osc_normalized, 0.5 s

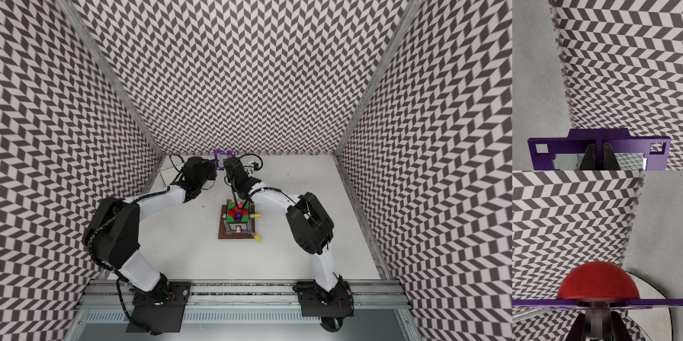R 483 71 213, 88 33 -33, -35 -2 -94, 18. L 506 154 198, 93 -17 -33, 34 3 94, 5. Camera -45 -55 799, 63 1 -77, 0 -100 -1

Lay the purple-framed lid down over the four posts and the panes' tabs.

[0.037, 0.090, -0.013, 0.000, 0.000, 0.000, 0.89, 0.005, 0.009, -0.001, -0.004, -0.001, 0.012, 1.00]
